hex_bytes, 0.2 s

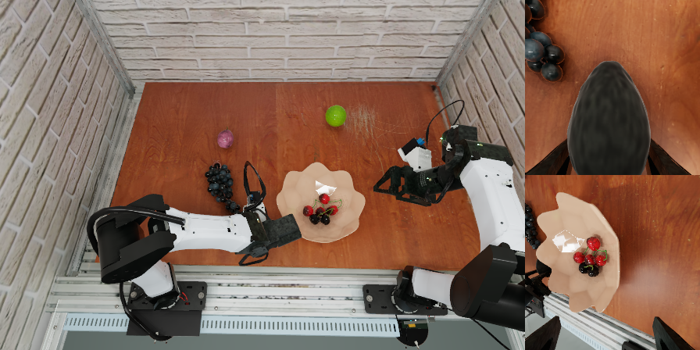R 299 697 353, -52 83 20, 85 53 -2, 79. L -36 835 307, -5 87 49, 100 1 7, 58. Camera 862, -2 86 50, 100 2 0

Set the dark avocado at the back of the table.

8008008008008008002247F27EE80E8097F8809716
